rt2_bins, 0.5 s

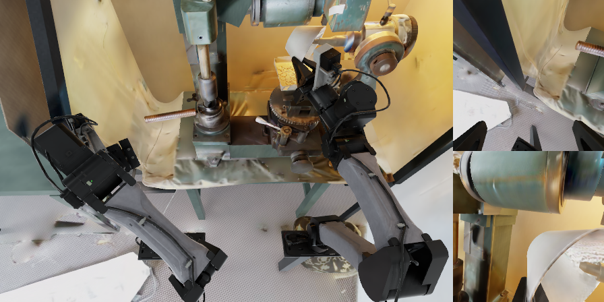R 340 -132 433, 85 46 26, 43 -89 16, 6. L 138 334 322, 61 33 -72, 47 -88 0, 92. Camera -155 38 823, 53 1 -85, -1 -100 -2

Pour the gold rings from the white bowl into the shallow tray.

0 128 129 127 128 128 128 242 128 128 128 128 128 128 0
